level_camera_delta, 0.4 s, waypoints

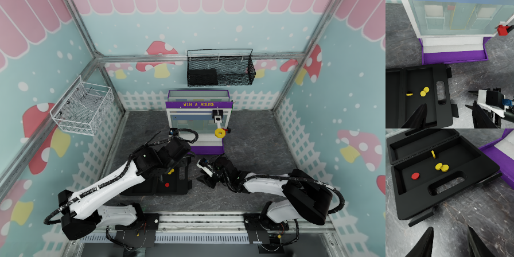R 37 810 328, -76 59 28, 43 14 89, 39. L -63 616 349, 19 74 65, 98 -12 -14, 55. Camera 881, 0 78 62, 100 1 0

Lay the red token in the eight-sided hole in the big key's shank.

R456500488502481480499 L443531502486504495491
